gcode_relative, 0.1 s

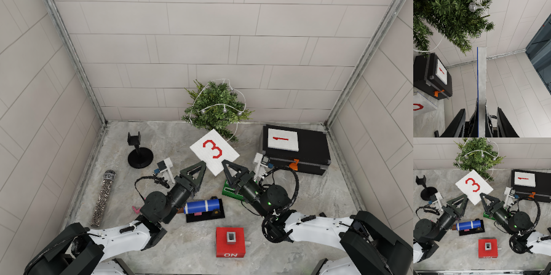R 302 -11 283, 73 66 20, -25 -1 97, 9. L 292 61 280, 77 -60 21, -26 1 97, 38. Camera -129 54 922, 65 -1 -76, 0 -100 1

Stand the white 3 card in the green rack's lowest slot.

T1 G91 G1 X-0.2 Y-0.3 Z0.4 A-0.1 B0.2 C0.0 S0.0
T2 G91 G1 X0.0 Y0.0 Z0.0 A0.0 B0.0 C0.0 S39.5
